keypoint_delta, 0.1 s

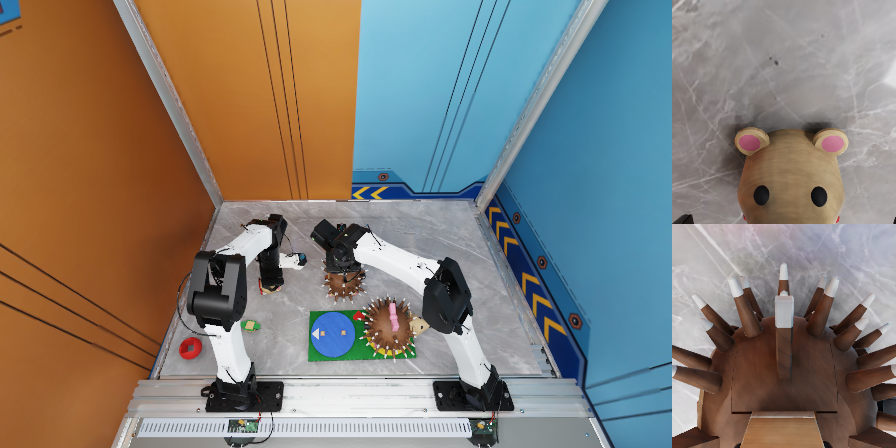R 16 767 470, -1 94 35, 100 0 5, 31. L -225 823 464, -16 99 -2, 27 2 -96, 91. Camera 884, 0 76 65, 100 1 0

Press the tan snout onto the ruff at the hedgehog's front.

R500500500531500502468500499 L494527502500498490495502498
